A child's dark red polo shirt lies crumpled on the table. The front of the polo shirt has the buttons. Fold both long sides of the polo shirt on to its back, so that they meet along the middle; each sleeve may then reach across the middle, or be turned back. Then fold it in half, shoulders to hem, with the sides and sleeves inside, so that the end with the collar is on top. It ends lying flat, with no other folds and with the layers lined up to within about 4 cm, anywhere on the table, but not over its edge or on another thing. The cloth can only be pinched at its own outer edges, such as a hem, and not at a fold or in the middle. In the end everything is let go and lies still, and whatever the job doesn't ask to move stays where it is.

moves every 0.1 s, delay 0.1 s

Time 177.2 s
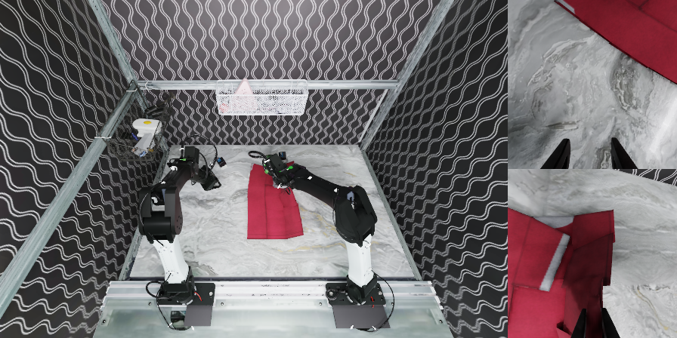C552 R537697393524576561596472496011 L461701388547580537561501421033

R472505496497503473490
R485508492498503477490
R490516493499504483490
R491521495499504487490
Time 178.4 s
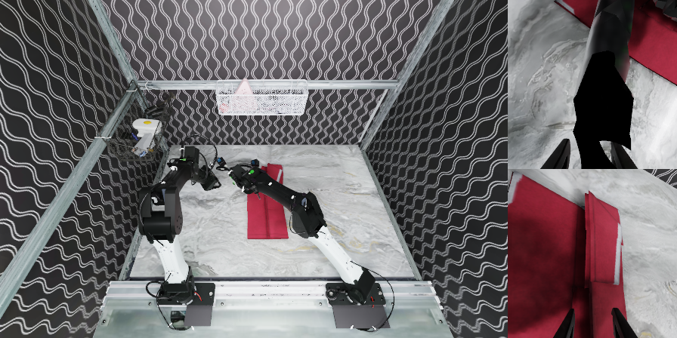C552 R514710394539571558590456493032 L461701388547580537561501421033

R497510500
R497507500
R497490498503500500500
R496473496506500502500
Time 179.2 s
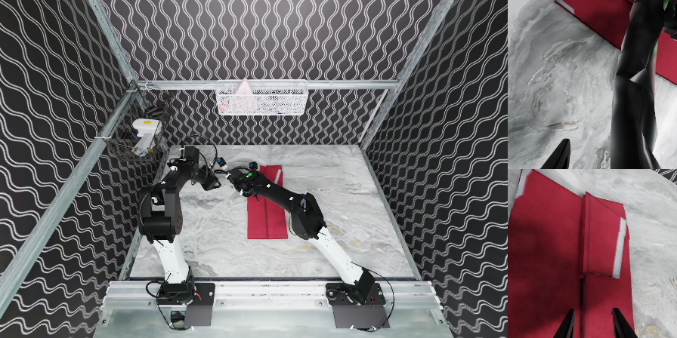C552 R513710391537571559590457495032 L461701388547580537561501421033

R511461524510478504500
R512476530508474503500
R511484534507472503500
R507483536507470504500
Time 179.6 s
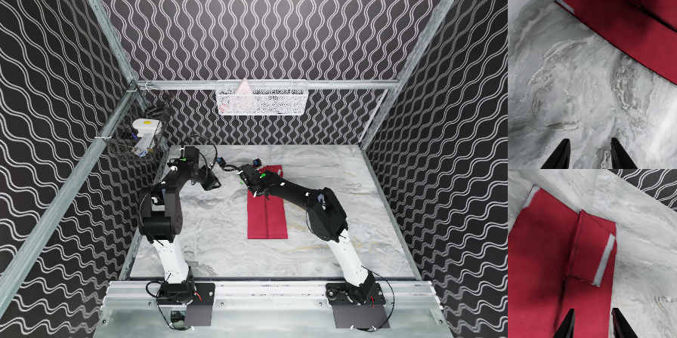C552 R519704393525570567590458511032 L461701388547580537561501421033

R503479533507468504500
R501475532508467505500
R501473530509466504500
R502474529509466504500
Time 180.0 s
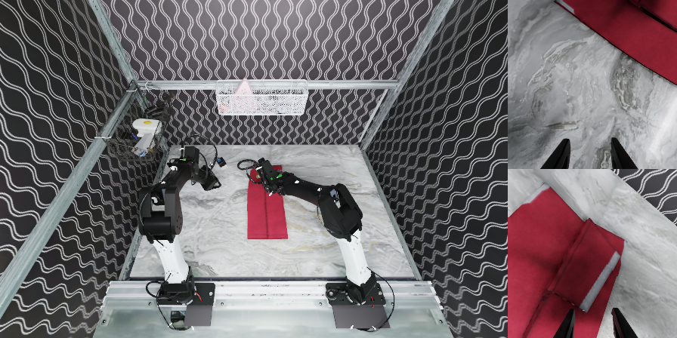C552 R524708400506572570584459535032 L461701388547580537561501421033

R503475527509466503500
R503476526509466503500
R504476524508466503500
R504476522508467503500 L510501511505505500500
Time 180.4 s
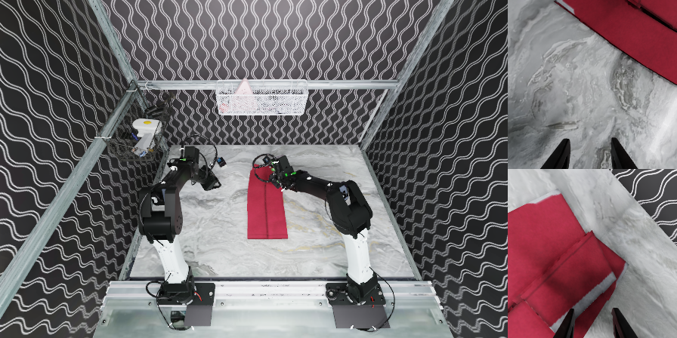C552 R529709407486571569572460556032 L461701388547580537561501421033

R504477519508467503500 L521502522509509500500
R499478514508473503500 L523502523510510500500
R498480515508473503500 L530502527512513500500
R499483517508472502500 L533500529514515500500
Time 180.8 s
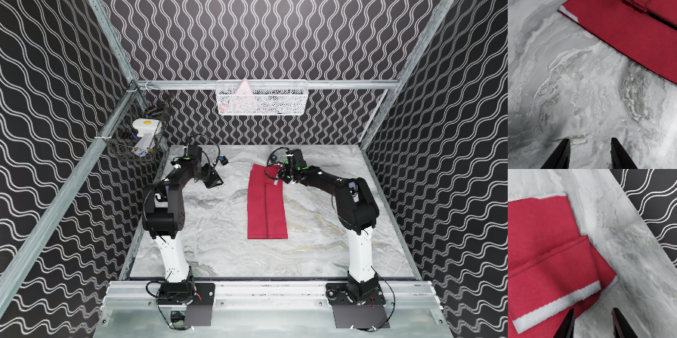C552 R534708413469570564558461572032 L464703394548579539557506418033

R499487515507476502500 L529498527514513500500
R505495513504475501500 L532499527514514500500
R508501510502474500500 L533499528515515500500
R505501508502477500500 L530497527514513499500
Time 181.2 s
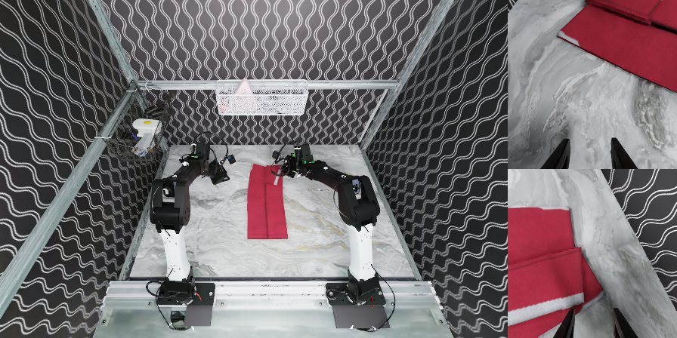C552 R536705419453567558540458581032 L472704403552574543546518413033

R506501506502476500500 L532499527514514499500
R506501505502474500500 L534499528514515500500
R505500505502477500500 L531498525513514500500
R505505505501476500500 L534499525514515500500
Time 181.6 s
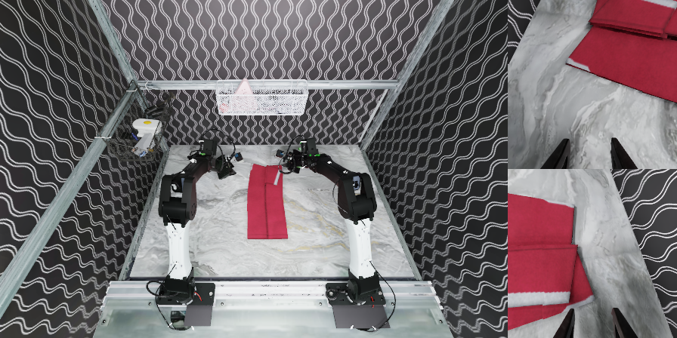C552 R539705424445566551526456586032 L478705411556570545537528411033

R505511504500475500500 L535500525514516500500
R501511503500477501500 L531499523513514499500
R496522502498484501505 L532500522513514499500
R490530503497489502505 L532501520512515499500
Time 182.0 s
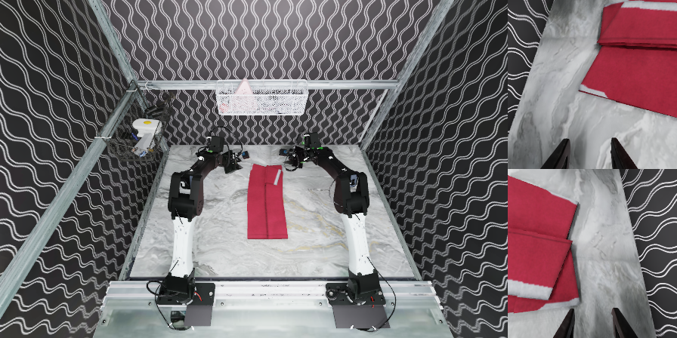C552 R541708429438566541510454588033 L486707419560565546525539412033

R487530507498493502500 L532500522512514499500
R490521503499494502500 L535503521513515500500
R492508497499495502500 L534507517512515500500
R493495496501495503500 L533508514511515500500
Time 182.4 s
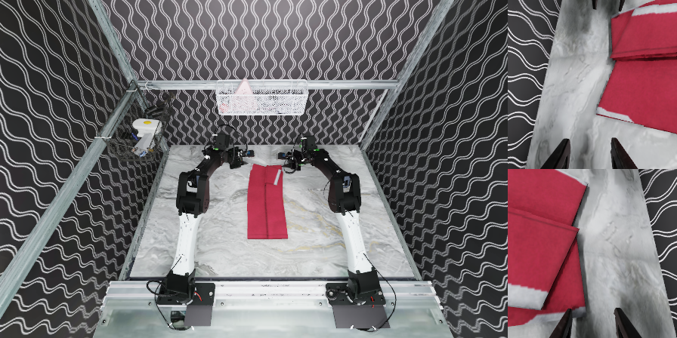C552 R540719432437568537506457590036 L493708428565559547515551415033

R494490498502496503500 L528512507507511500500
R495491498502496503500 L524514501503508500500
R495491498502496503500 L520514497501506500500
R496492498502497503500 L519511498501505499500
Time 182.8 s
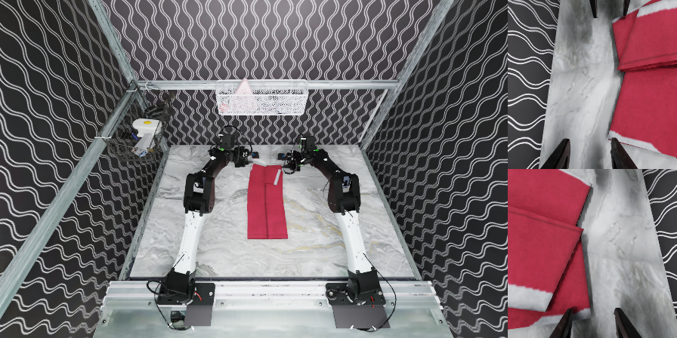C552 R539719431436568536505457590036 L499711432569556546507557418033

R497493499502498502500 L517509497500504499500
R498494500 L516508498501503499500
R499495500 L516507498501503499500
R500496500 L516507499501503499500
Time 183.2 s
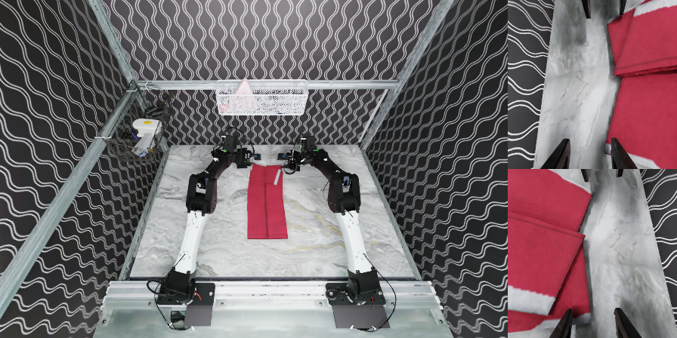C552 R538718431434566535504457590036 L502714432570556545506558418033

R500496500 L515508500
R500496500 L512507499
R501494500 L510505498
R501495500 L509502498
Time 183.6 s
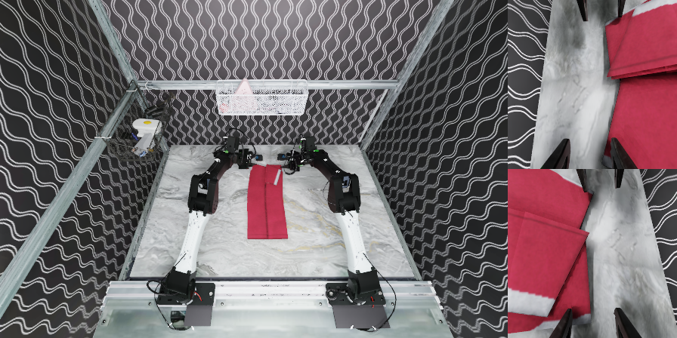C552 R538718431433566535504456590036 L503716433570556544505558419033

R501495500 L509502498
R500495501 L509502498
R500497501 L509502498
R500498501 L508502498
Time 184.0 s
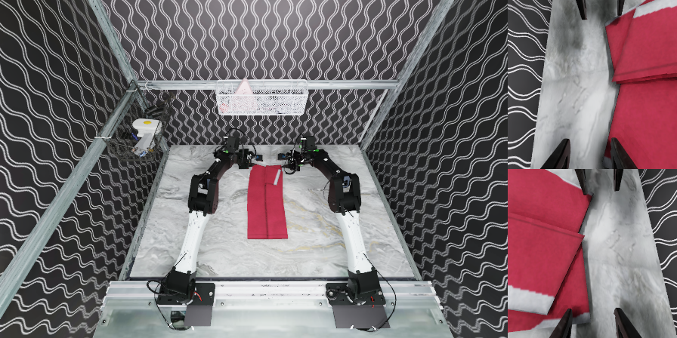C552 R538717431433566535504456590036 L504716433570556544505558419033

L506502498
L502501500
hold
hold
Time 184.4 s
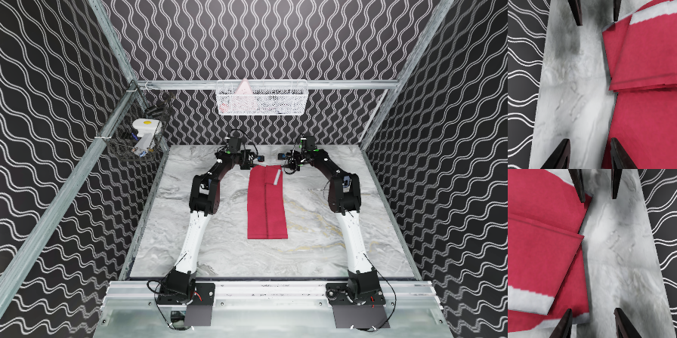C552 R538717431433566535504456590036 L506716432571556543504558419033

hold
L499498500
hold
hold
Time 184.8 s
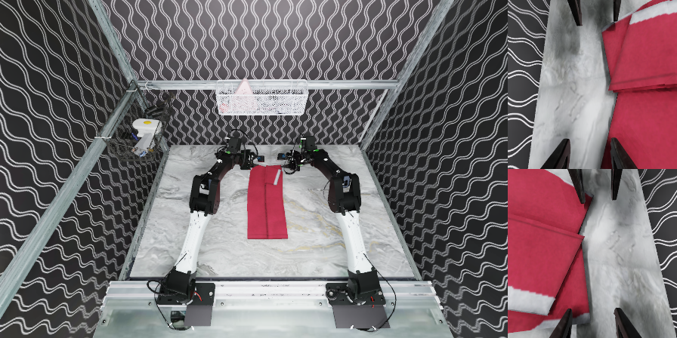C552 R538717431433566535504456590036 L506716432571556543504558419033

hold
hold
hold
hold
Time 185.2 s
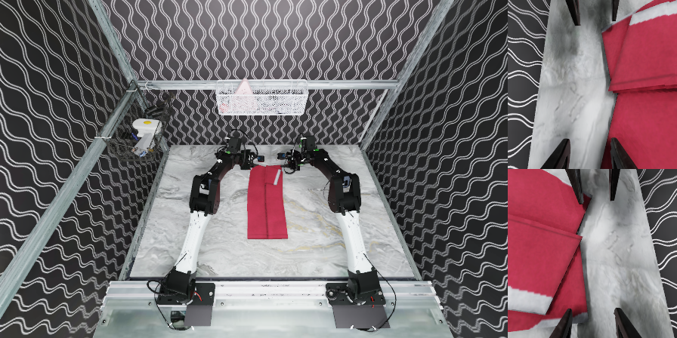C552 R538717431434566536504456590036 L506716432571556543504558419033

R495497499496498500500 L494497496494501500500
R489493498493495500500 L488495491488501500500
R490504498494495500500 L489503491489501500500
R494536488490496499500 L488517490490501501500
R499563479484497498500 L490527490491500502500
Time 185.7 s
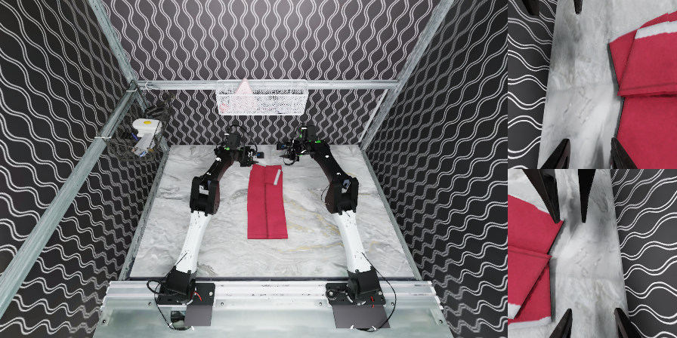C552 R535703436432562539503449586036 L506712432573555541504556417033

R501561483486498499500 L493529491493500502500
R500545491491498500500 L494527492494501502500
R499540494494498501500 L495525494495501502500
R499540495495498501500 L495521496497500502500
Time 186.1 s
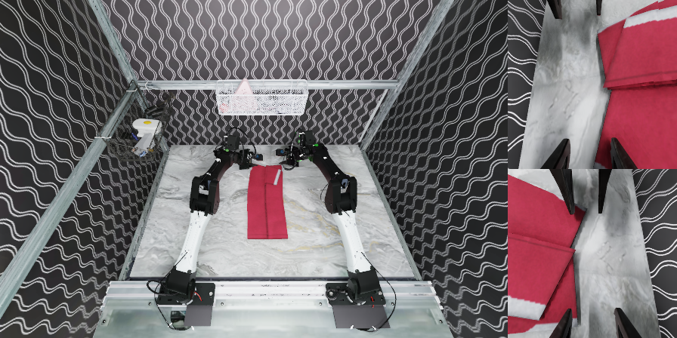C552 R535711432433567533501457590036 L504717431572558538504551414033

R499539495495499501500 L495517497
R499539495495499501495 L495515497
R499536495495498501495 L495518497
R499531496496498501500 L494518496498500502500
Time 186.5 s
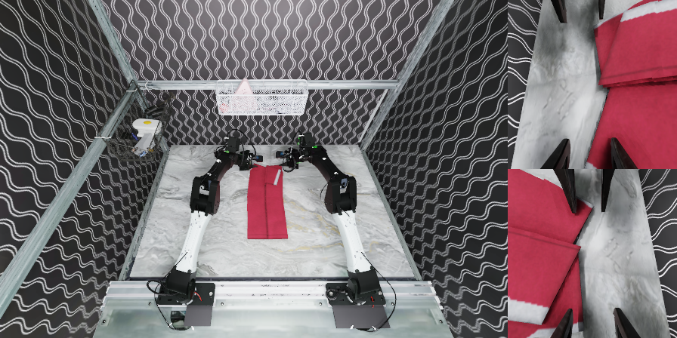C552 R535715432433567532501458591034 L505719431573557538504552415033

R499529496496498501468 L494518495497500503467
R499530496496499501468 L493518494496500503467
R499529496496499501487 L493515495496499503487
R499530496496499501500 L493515495496499503500
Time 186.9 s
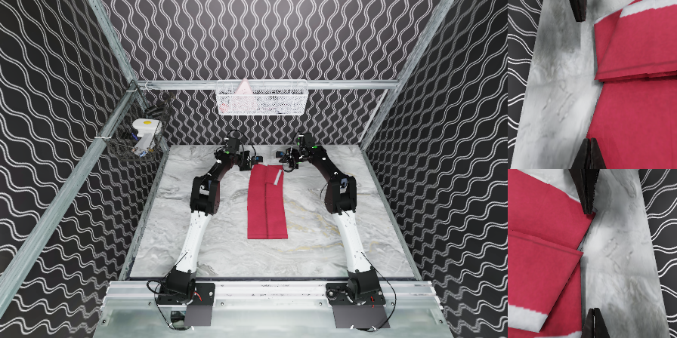C552 R535715432433567533501457590000 L505719431573556538504552415000

R499529495495498501500 L493515495496499503500
R499527495495499501500 L493514496497499503500
R500522496496499501500 L494510498498499502500
R501510498 L494509498
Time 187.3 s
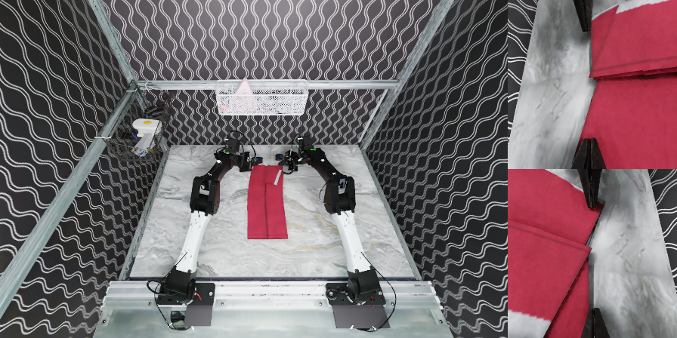C552 R535720431432567531501459591000 L505721430573557537503551414000

R502508497 L495509498498499502500
R502508497 L494508498498499502500
R503508497497500499500 L494508498497499503500
R503508497497500499500 L494508498497498503500
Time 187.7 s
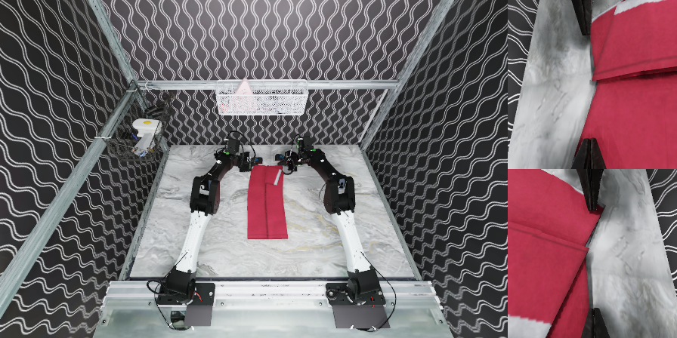C552 R534720432431566531501458591000 L505721430574557537502552415000

R503507497497500499500 L495508498497498503500
R502507497497501498500 L495507499497498502500
R502506497498501498500 L496507499497498502500
R502506498498501498500 L495507499497498502500
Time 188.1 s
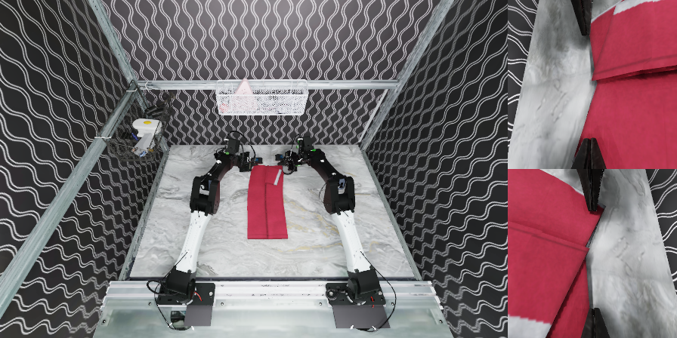C552 R534721432431565530500458591000 L505721430574557537502552415000

R503506498498501498500 L496507499497498502500
R503506498498501498500 L496507499497498502500
R502505498 L496507499497498502500
R502505499 L496507499497498502500
R502505499 L496507499497498502500
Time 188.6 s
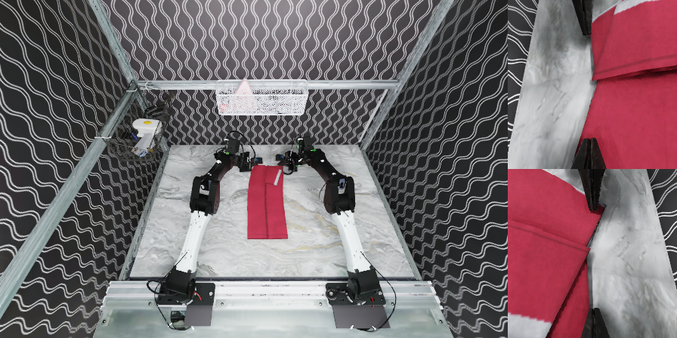C552 R535721431431566530500459591000 L505721430574557537502552415000

R502504499 L496506499497498502500
L496507499497498502500
L496506499498498502500
L496507499497498502500
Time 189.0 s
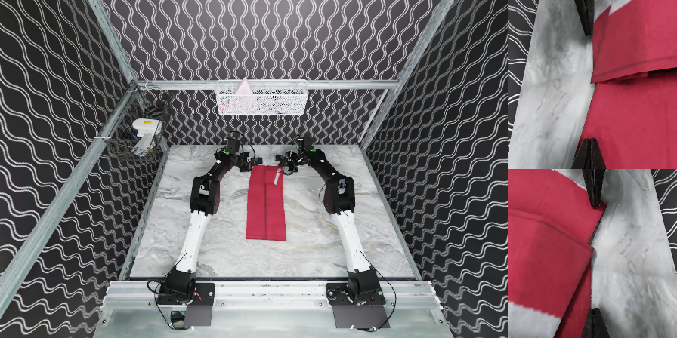C552 R535722431432567530500460591000 L505721430574557537502552415000

L496507499497498502500
L496507499497498502500
L496506499497498502500
R501487492498499500514 L494489490497498502514
R502473485497499500507 L493470482497498502506
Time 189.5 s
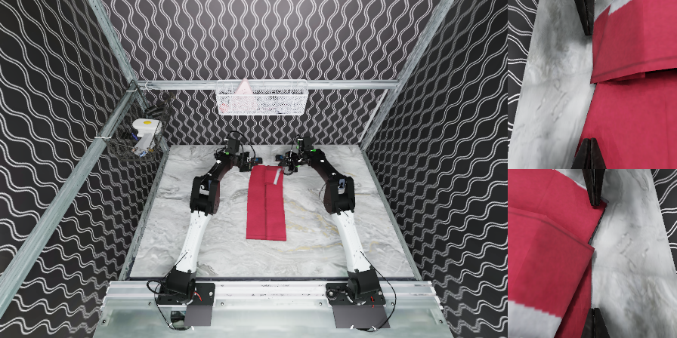C552 R535722431432567530500459591001 L505721430574557537502552415001

R502470474493496500518 L493464470497499502514
R501468467489494500511 L498458466500500501508
R499465469491492501509 L503452471504500499508
R498463467491491502518 L508450473507501498509
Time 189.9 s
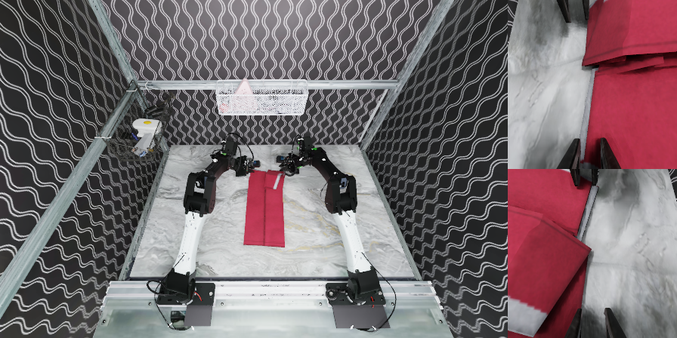C552 R536721423433572520497471596019 L500720418569565531502542409016

R495461466493491503518 L512447474509501497509
R493459467494490505509 L514446474509501497505
R493459478498493505500 L518448473508501497500
R491458490503495506500 L520452472507502498500
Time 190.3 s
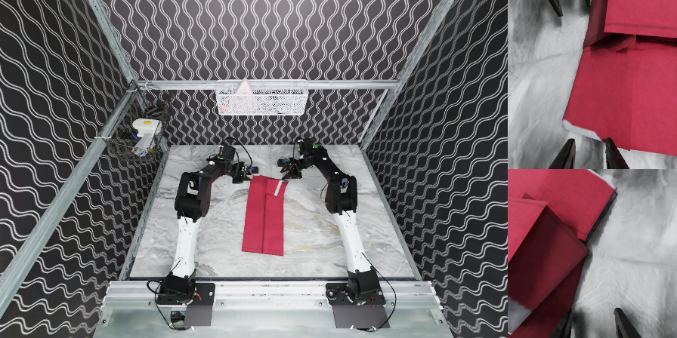C552 R538721412435576503490488599036 L497716405566569529502537407024

R489455501508496507500 L518458470505501498500
R488454507510497508500 L517463468503501499505
R488454509511497508500 L516465466502500499505
R488453511512498508500 L516466466501500499500
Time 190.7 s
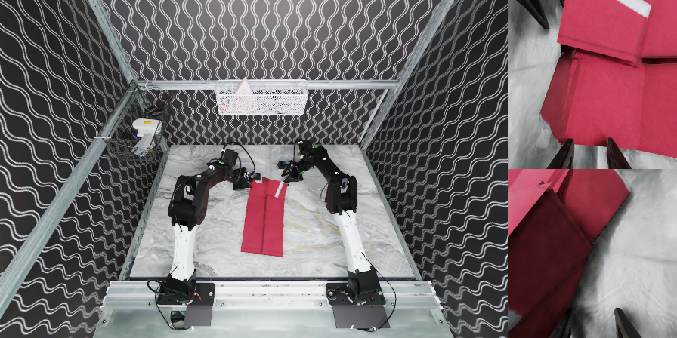C552 R539722408436577497488493599036 L498713390562574525499533405029

R488455511512498508500 L515467464500499500500
R490460510511498507500 L515469463500499500500
R493471508508499505500 L514471463499499500500
R497487505504499502500 L514472462498499500505
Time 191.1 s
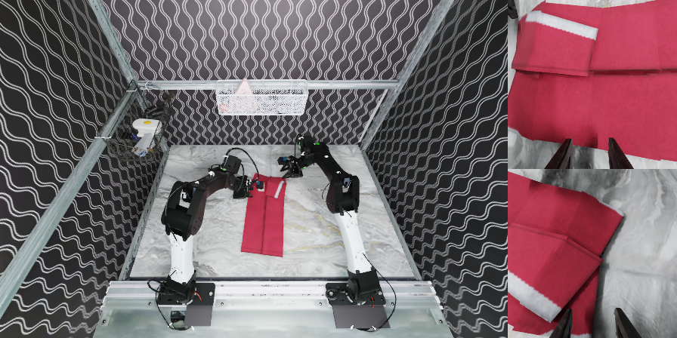C552 R536712410432573502487485598036 L499712378558579521498527404029

R500501503 L514473463498499500505
R502508500 L513474462498499500500
R502513498497501499500 L513475461498499500500
R502515497496501499500 L513476460498498499500
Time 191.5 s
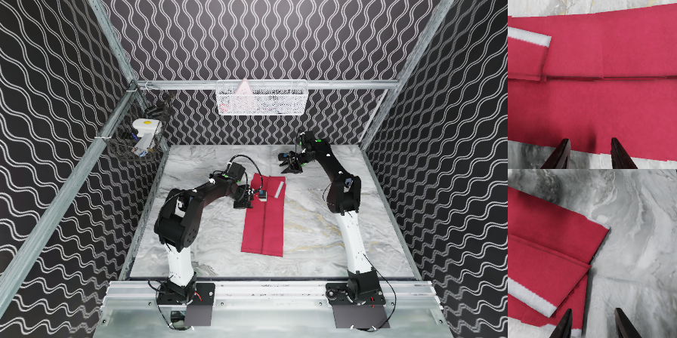C552 R535707412430571506487479597036 L499711363553584515497519402033

R502514497496501499500 L513477461497498499500
R502507500 L513478461497498499505
R502506500 L513479461497498500505
R501506500 L512480460496498500500
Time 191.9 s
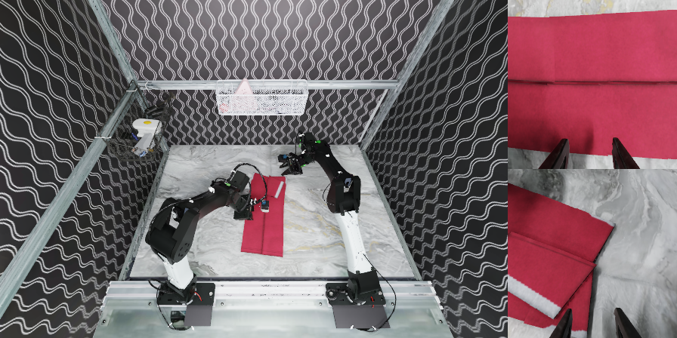C552 R535709411430571504487481597036 L500710349548587509497511401036

R501506500 L512483460496498500500
R501506500 L512486464496497499500
R501506500 L511488469496497499500
R501505500 L512487480498497498500
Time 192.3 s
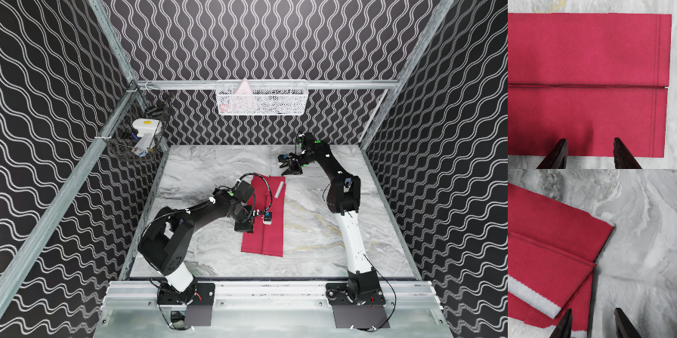C552 R535709411430571504487482597036 L500711335542591502497503400037

R501504500 L512490490501498496500
R501502500 L513494495502498494500
L513496497503499494500
L517494501505500492500
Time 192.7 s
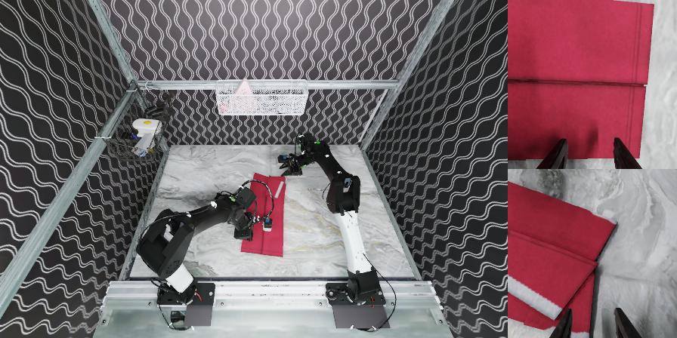C552 R535710411430572503487483598036 L498714328537593497500497400037

L519491504506500491500
L519491505506500491500
L520491505506500492500
L520491505506501492500
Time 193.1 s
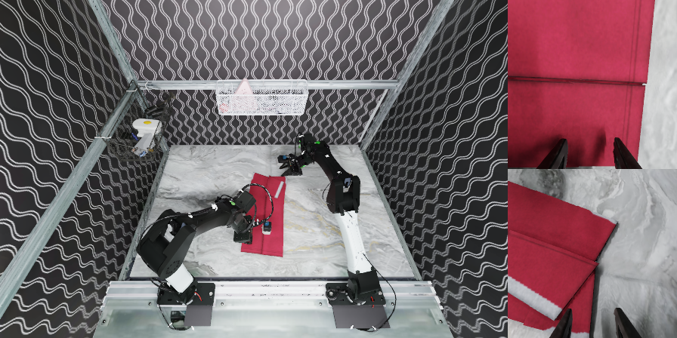C552 R535711411430572503487483598036 L498717327537593497500497400037

L520491505506501492500
L518490506505500492500
L518488507505500492500
L518486507505500492500
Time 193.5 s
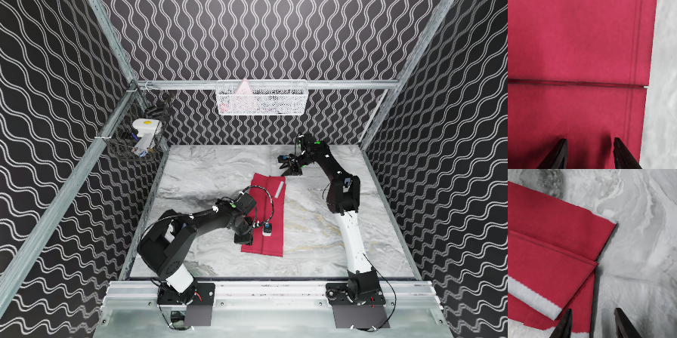C552 R535711411430572503487483598036 L499718327538593498500498400037

L518486506504501492500
L517486506504501492500
L517486506504501492500
L516486505504501493500
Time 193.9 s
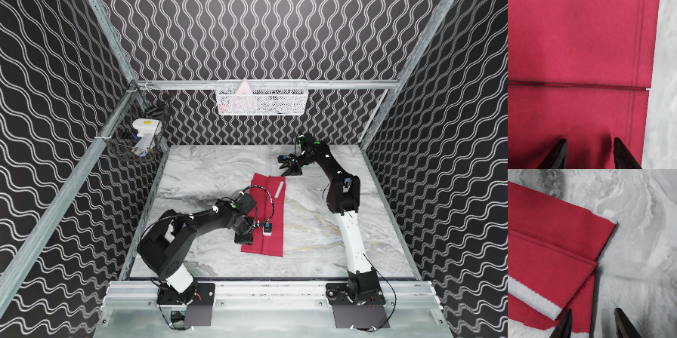C552 R535711411430572503487483598036 L499718327538592499501499400037

L514487504503501494500
L511489504502500495500
L507491504501500496500
L505494503
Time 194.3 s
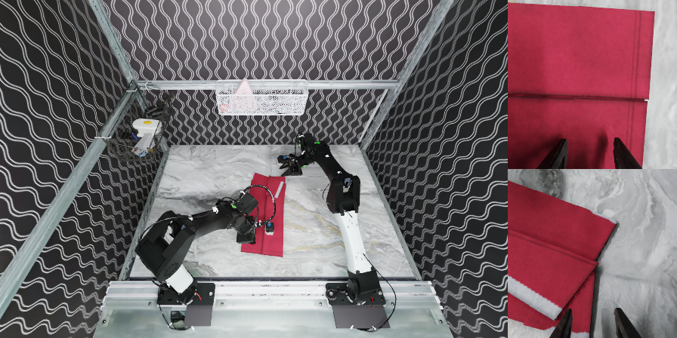C552 R535711411430572503487483598036 L502716328543590501500501400037

L502497502
L500499501
hold
hold
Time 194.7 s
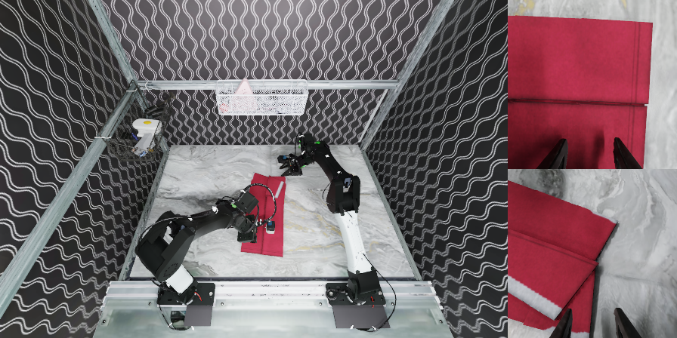C552 R535711411430572503487483598036 L503715328544590501500502400037

L497493514
L495486527
L493482537
L490494524498501503500
L488504518497504503500
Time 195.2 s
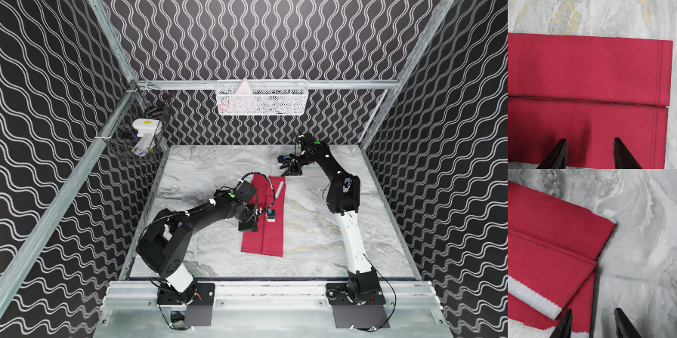C552 R535711411430572503487483598036 L504707339548588507503507400037

L489508519497506502500
L491506532498506500500
L495506539501506498500
L497508538501507497500
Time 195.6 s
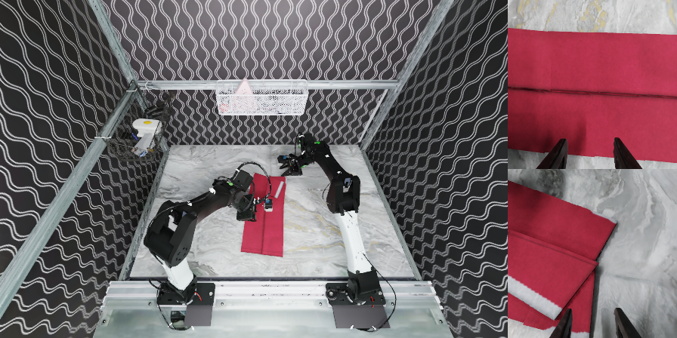C552 R535711411430572503487483598036 L503705350549587508501508400037

L499511535501508496500
L498512524500507497500
L499513524501506497500
L500512528501506496500
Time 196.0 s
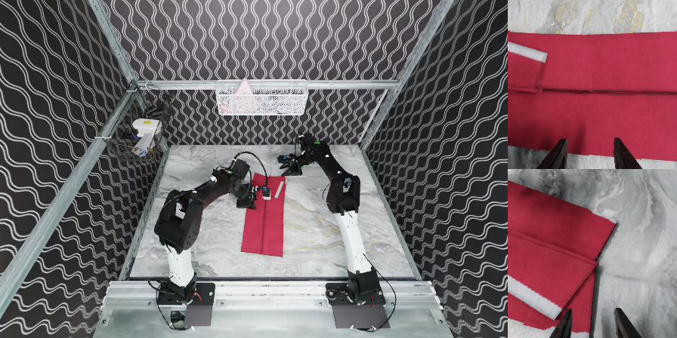C552 R535711411430572503487483598036 L503705362553584510498513401037

L501511538503507495500
L499512529501505496500
L499513527501506496500
L501513529501506496500
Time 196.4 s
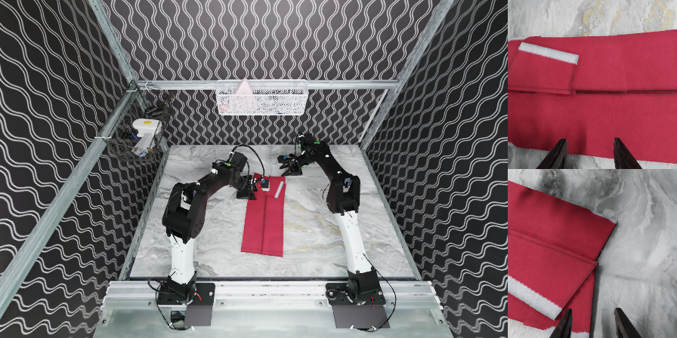C552 R535711411430572503487483598036 L503705374558580512496518402037

L502513538502507495500
L498515526500505497500
R503503501498502500500 L497517524499505496500
R506507501497504500500 L498516525499506496500
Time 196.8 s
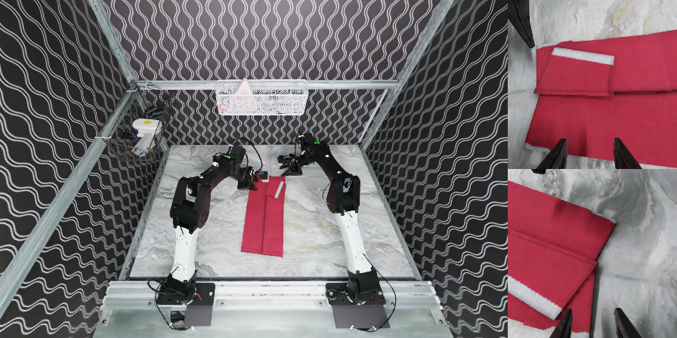C552 R535711411430572503487483598036 L504705387563576514493524403037

R509511502495505499500 L501516535501506495500
R507509502496505499500 L498518525499505496500
R509504506497506500500 L497520522498505496500
R510507505496506500500 L498519522498505496500
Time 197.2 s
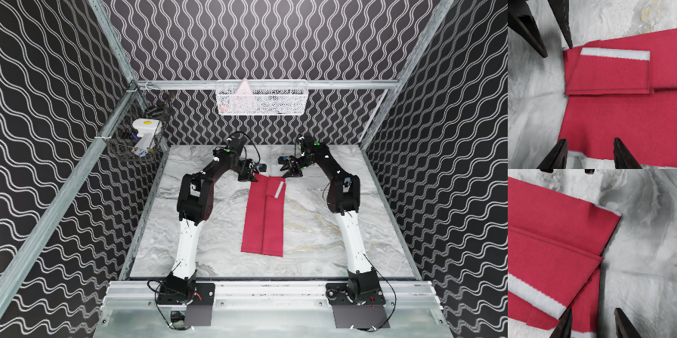C552 R536714410431573502490487599036 L505705398568571517491530405037

R510509504495506500500 L500518527499505496500
R509510504495506500500 L498521522498505497500
R506510503496504500500 L496526514496504498500
R504510501497503500500 L496530507495504498500
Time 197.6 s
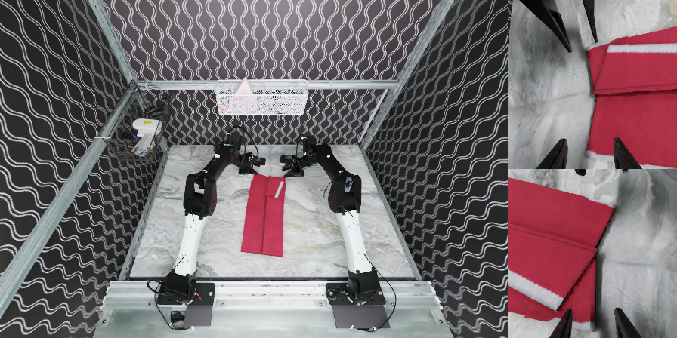C552 R539714411431573504495491599036 L506705410573566518490537408037

R502510501497502500500 L496531503494503499500
R502509501 L496530502494503499500
R502506502 L496528501495502500500
R502506502 L495527500495502500500
